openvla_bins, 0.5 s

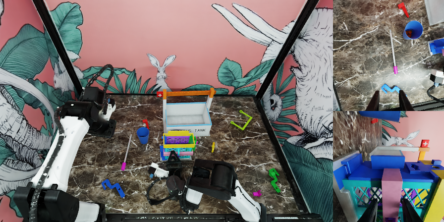R 31 211 892, -5 -74 67, 1 -67 -74, 35. L -233 85 758, 7 36 93, 98 16 -13, 26. Camera 887, 1 -64 -76

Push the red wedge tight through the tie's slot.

126 138 118 128 128 128 98 135 122 172 142 161 152 72
